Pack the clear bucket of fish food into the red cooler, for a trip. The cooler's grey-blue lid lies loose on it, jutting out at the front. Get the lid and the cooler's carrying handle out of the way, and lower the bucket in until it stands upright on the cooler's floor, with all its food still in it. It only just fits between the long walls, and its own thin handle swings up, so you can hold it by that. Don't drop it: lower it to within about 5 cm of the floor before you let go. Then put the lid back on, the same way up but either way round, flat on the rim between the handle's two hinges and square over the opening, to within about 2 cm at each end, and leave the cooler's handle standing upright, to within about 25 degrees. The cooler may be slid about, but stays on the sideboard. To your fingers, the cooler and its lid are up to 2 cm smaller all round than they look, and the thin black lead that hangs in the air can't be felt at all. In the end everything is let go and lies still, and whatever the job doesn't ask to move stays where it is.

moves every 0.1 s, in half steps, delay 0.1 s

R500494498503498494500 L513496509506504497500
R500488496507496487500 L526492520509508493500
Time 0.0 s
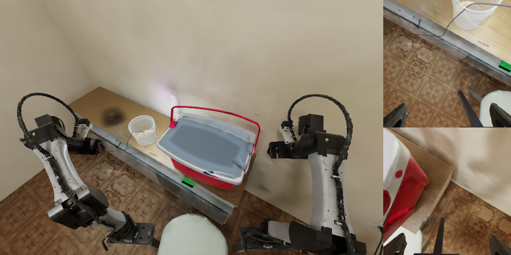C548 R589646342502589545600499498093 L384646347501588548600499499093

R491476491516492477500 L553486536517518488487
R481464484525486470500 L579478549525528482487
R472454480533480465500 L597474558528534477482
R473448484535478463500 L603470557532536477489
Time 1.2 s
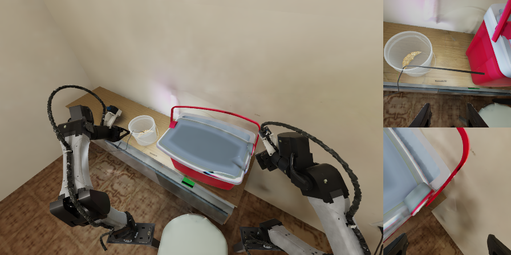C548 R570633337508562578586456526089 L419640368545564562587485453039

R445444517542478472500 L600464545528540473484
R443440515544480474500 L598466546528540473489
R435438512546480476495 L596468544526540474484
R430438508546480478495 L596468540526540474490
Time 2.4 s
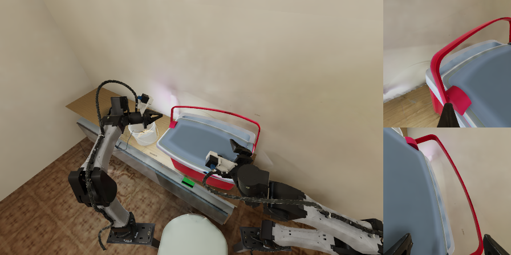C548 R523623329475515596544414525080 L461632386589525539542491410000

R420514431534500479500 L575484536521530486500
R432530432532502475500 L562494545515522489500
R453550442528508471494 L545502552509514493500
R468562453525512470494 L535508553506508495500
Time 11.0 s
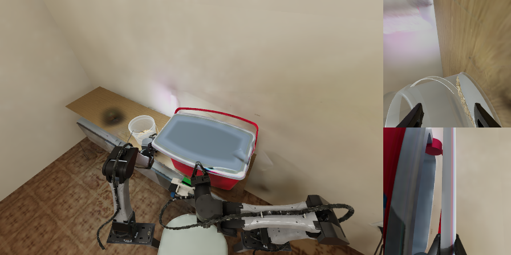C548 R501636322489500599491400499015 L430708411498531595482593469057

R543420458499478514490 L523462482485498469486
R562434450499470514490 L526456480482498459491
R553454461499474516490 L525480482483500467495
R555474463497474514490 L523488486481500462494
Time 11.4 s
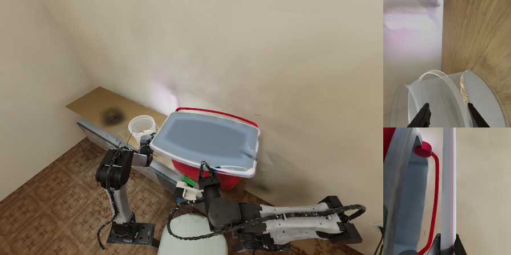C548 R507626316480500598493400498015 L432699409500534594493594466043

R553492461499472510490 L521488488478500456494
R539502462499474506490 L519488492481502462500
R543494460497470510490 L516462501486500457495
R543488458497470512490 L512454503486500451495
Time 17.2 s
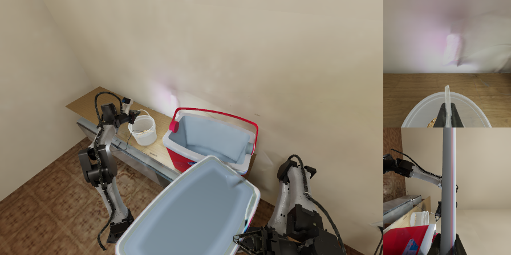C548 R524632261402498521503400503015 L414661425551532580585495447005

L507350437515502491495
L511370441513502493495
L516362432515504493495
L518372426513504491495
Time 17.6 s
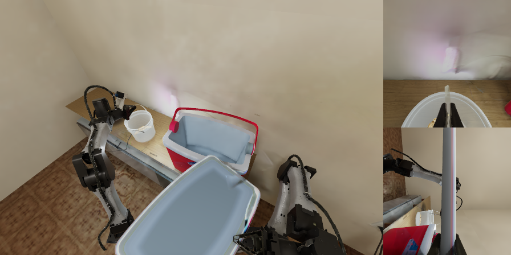C548 R524632261402498521503400503015 L413645420552526581585496447005

L515372418511502487495
L514360410513502487495
L516354406513502487495
L518360406511504487495
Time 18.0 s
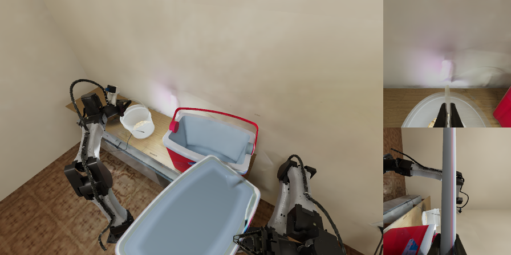C548 R524632261402498521503400502015 L413628410553519583585495447005

L518362408511504487495
L518358408511502489495
L518354406513502489495
L520352404513502489495
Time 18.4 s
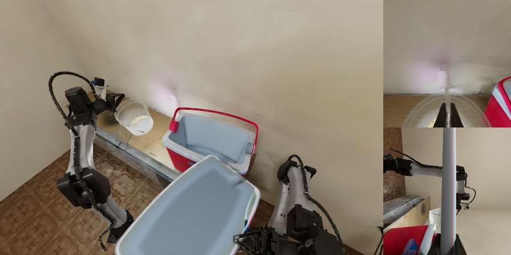C548 R524632261402498521503400502015 L414609400553511584585494447005

L522358402513502489495
L524366404511502489495
L538378404509506489495
L550386407509508491495
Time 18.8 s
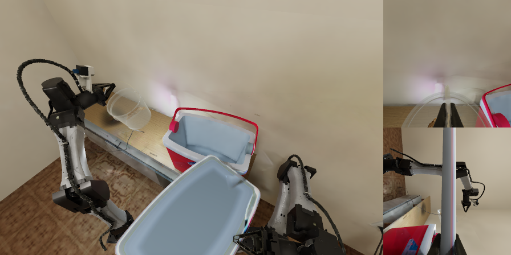C548 R524632261402498521503400502015 L416589388554502584584495446005

L565412416505510494495
L576432423504512496495
L573454437502512496495
L582468447500514498495
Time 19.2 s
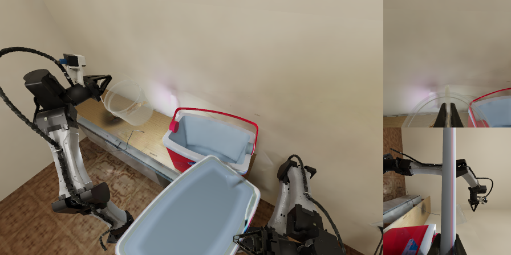C548 R524632261402498521503400502015 L423575378558497582582497442005

L584476455500514498495
L575480459502510500495
L575484459502510500495
L577486459502508502495
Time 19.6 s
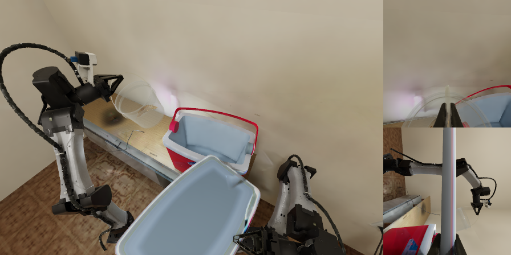C548 R524632261402498521503400502015 L436573374566497575575496434005

L567492466502508502495
L570498470500508502495
L570498472500508502495
L564498474500506502495
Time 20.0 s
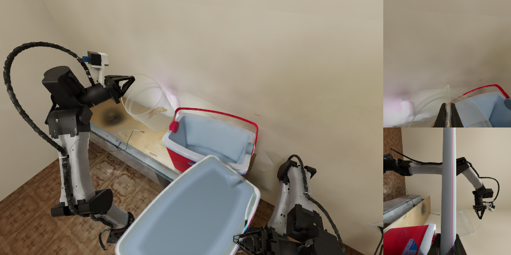C548 R524632261402498521503400502015 L449573370572498569569496428005

L570496470502508504495
L569494468504508504495
L563492468504508504495
L566492472506510503495
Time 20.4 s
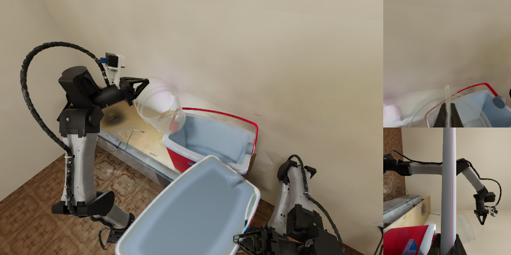C548 R524632261402498521503400502015 L462574367578500562562495422005

L568494476506510503495
L559494483506508501495
L564504494504510504495
L567512506504512504495
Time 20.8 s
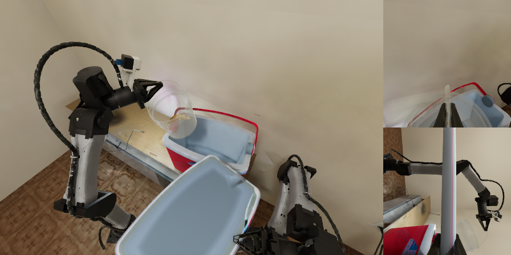C548 R524632261402498521503400502015 L473575363584501555555496416005

L551508508504508504495
L553512511504510504495
L545506510508508501495
L543500506510508501495
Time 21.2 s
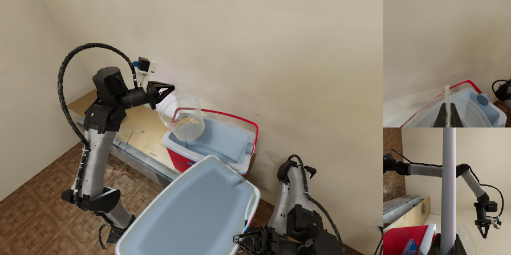C548 R524632261402498521503400502015 L483580365588504548548494413005

L543500504510508501495
L537502507508506501495
L533498505508504501495
L526492502510504499495
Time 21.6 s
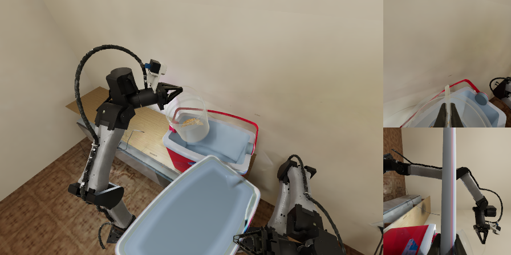C548 R524632261402498521503400502015 L489583367590506543544494410005

L520486498510502499495
L516484497510502499495
L516484497510502499495
L518488498508502499495
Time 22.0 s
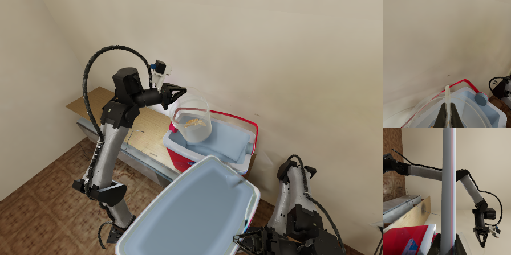C548 R524632261402498521503400502015 L492584368591506541542494409005

L518492498508502499495
L516490497508502499495
L510488495508500499495
L506486495508500499495
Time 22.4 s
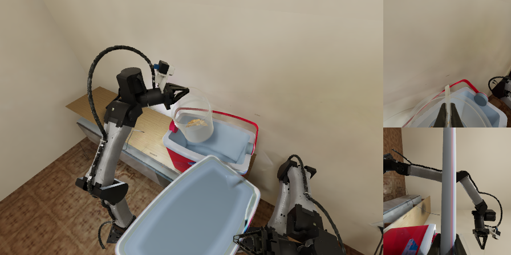C548 R524632261402498521503400502015 L494585369591507540540494409005

L503484494508498499495
L503482494508498497495
L503484494508498499495
L503484494508500499495
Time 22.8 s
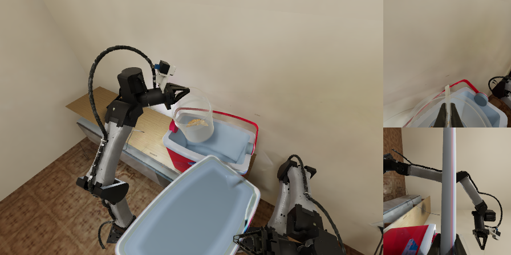C548 R524632261402498521503400502015 L495585369592507540540494409005

L499486494506500497495
L498494498
hold
hold
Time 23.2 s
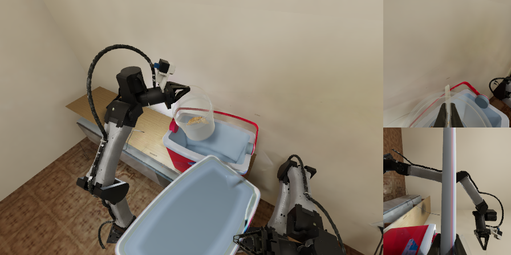C548 R524632261402498521503400502015 L495584368592505540540497408005

hold
L498496496
L498496496
L497494494
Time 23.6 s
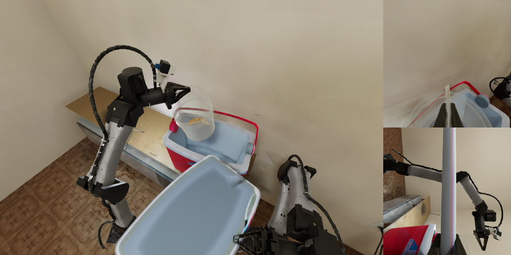C548 R524632261402498521503400502015 L495584369592505540540497408005

L497494494
L497494494
L498496496
hold
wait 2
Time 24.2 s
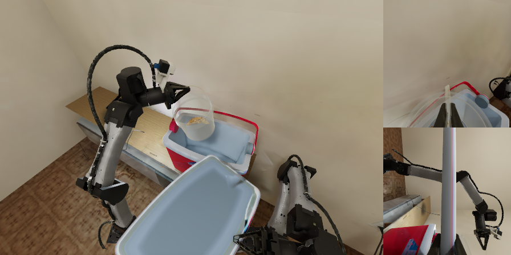C548 R524632261402498521503400502015 L495583368592505540540497408005

hold
L504508504502498502495
L506516505502498504495
L517538511503498508495
L527552512503500512495
L535568513501502516495
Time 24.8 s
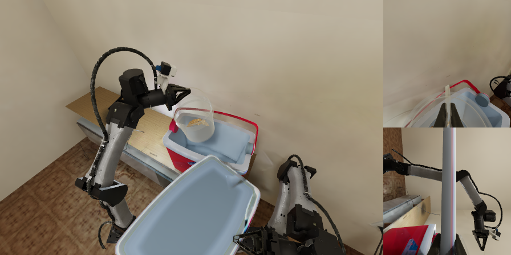C548 R524632261402498521503400502015 L496587369591507540541496409005

L537574515501502516495
L535576515501502516495
L535578515501502516495
L535570513503502514495
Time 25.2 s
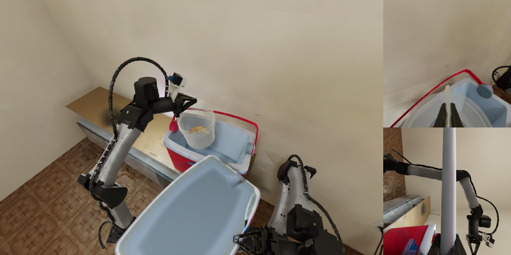C548 R524632261402498521503400502015 L502601371591516539540495408005

L535566511505504514495
L533566509505504512495
L531566509503506512495
L529570510503506510495
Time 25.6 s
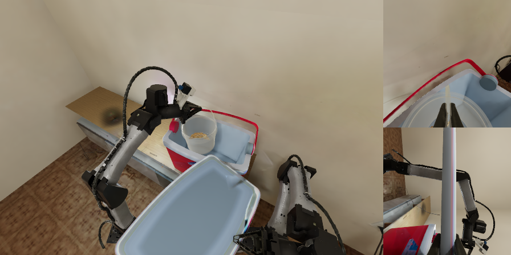C548 R524632261402498521503400502015 L507612372590523537539495408005

L529568508503506508495
L529574508499508506495
L527572506496508504495
L529568506494510501495
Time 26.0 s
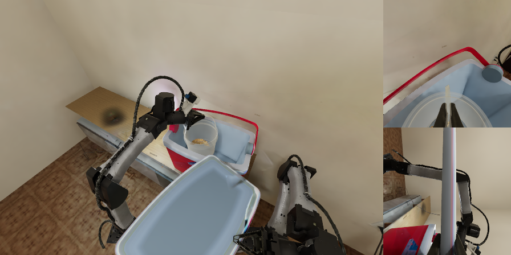C548 R524632261402498521503400502015 L510624373590528534537493407005

L531572505490512499495
L537576505482516498495
L543582506474518496495
L547592510469518495495
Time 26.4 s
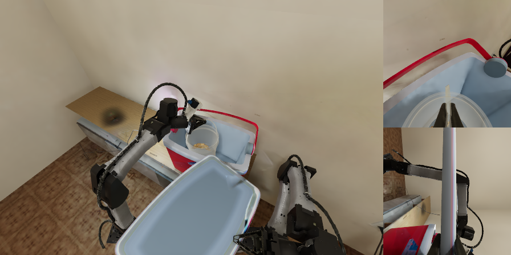C548 R524632261402498521503400502015 L513633374591530530534490407005

L545594510468516497495
L537572505474514496495
L528560504478512496495
L524550502484510495495
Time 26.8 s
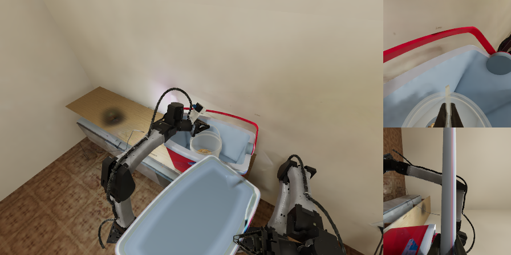C548 R524632261402498521503400502015 L517644376592532522530477407005

L520550502486510497495
L518556502486508499495
L516556503488506499495
L514552503488506501495
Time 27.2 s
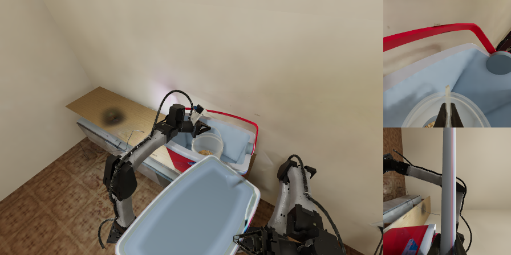C548 R524632261402498521503400502015 L519648377593531519528472408005

L512546503490506501495
L512540503490506501495
L510542501492506501495
L510546501490506501495
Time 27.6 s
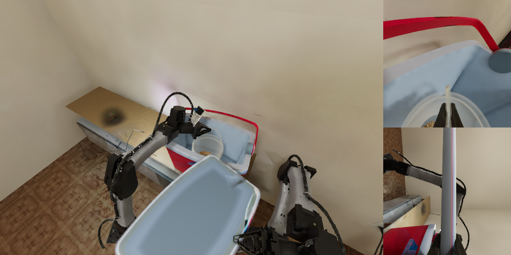C548 R524632261402498521503400502015 L519651377593531519528470409005

L510546501490506503495
L508540501492504503495
L508536501492504503495
L508532501492504503495
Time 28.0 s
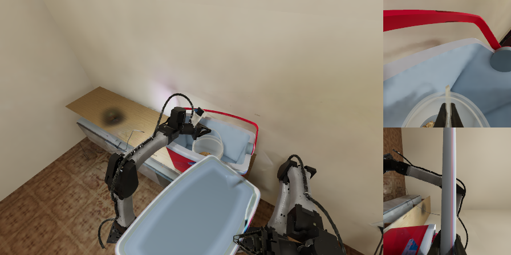C548 R524632261402498521503400502015 L519653377593531518528469409005

L508530501492504503495
L508530499492504503495
L506526499494504503495
L506516497
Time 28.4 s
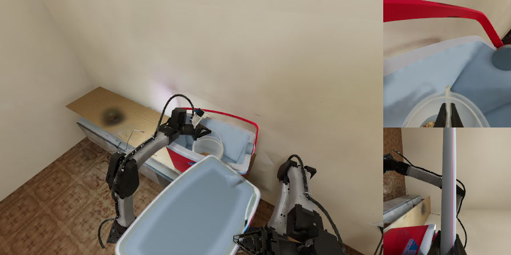C548 R524632261402498521503400502015 L520655377593532517528468410005

L504506496
L502502496
hold
hold
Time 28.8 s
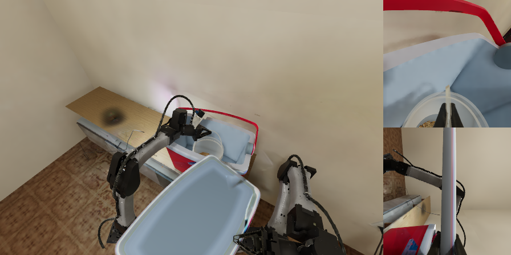C548 R524632261402498521503400502015 L520657377593533516527467410005

L500500498500502500525
L500500498500502500525
L500500500500500500519
hold
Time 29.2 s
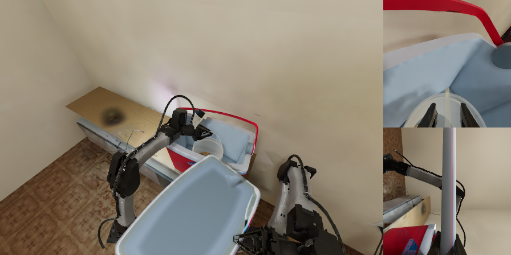C548 R524632261402498521503400502015 L520656377593532515526466410028

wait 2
L496496498498500502500
L492492495496500504500
L483464491
L477438490496502502500
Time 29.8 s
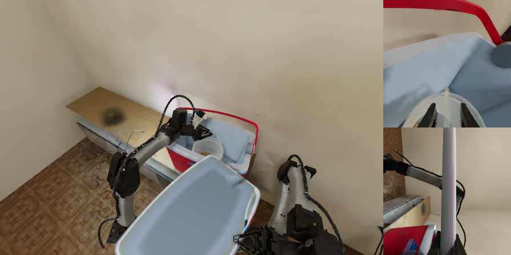C548 R524632261402498521503400502015 L520656376593533514526465410028

L463418491502504498500
L451410490508506495500
L441420493510504495500
R501500508502504500490 L427424496515502491494
